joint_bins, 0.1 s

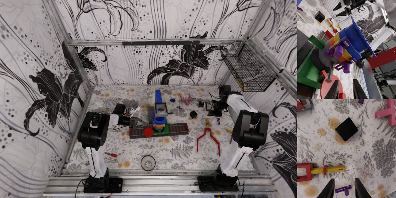R joints -11 110 85 -54 -13 -87, 407 -351 98, 24 18 -96, 95 -25 19, 34. L joints -9 113 56 -7 84 8, 312 84 122, -13 -98 -13, -59 -3 80, 23. Camera -129 58 897, 64 0 -77, -1 -100 -1

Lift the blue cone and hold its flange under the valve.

126 135 138 122 136 121 94 128 128 128 128 128 128 65
